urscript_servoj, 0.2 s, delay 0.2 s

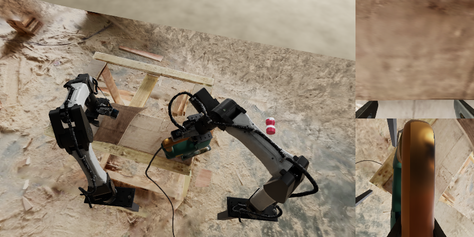R joints 46 96 99 -73 -17 -71, 220 -9 923, 0 44 -90, 87 45 22, 28. L joints 19 116 90 -66 2 118, 353 424 751, -3 -4 -100, -99 16 3, 94. Camera -102 14 1655, 47 3 -88, 9 -100 1
servoj([0.8109, 1.6822, 1.7281, -1.2797, -0.3015, -1.2377]) # right
rq_move(179) # right
servoj([0.3303, 2.0260, 1.5646, -1.1555, 0.0274, 2.0546]) # left
rq_move(1) # left

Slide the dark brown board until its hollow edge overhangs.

servoj([0.8100, 1.6841, 1.7304, -1.2818, -0.3031, -1.2416]) # right
rq_move(255) # right
servoj([0.2905, 1.9999, 1.5351, -1.1755, 0.0794, 2.0584]) # left
rq_move(0) # left
